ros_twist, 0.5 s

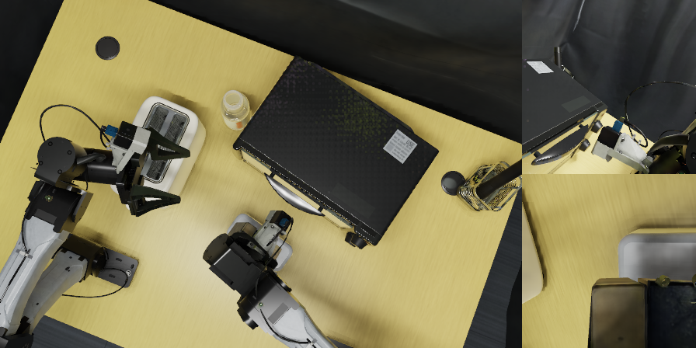R 171 23 177, 28 30 -91, -26 -89 -37, 31. L 245 159 364, 26 -97 -1, -84 -23 49, 91. Camera 229 2 1216, 8 3 -100, 37 -93 0

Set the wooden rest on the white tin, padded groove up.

right_twist: {linear: {x: 0.017, y: 0.001, z: -0.078}, angular: {x: -0.65, y: -0.08, z: -0.01}}
right_gripper: {position: 0.000}
left_twist: {linear: {x: -0.001, y: 0.000, z: 0.001}, angular: {x: 0.00, y: 0.00, z: 0.00}}
left_gripper: {position: 0.092}
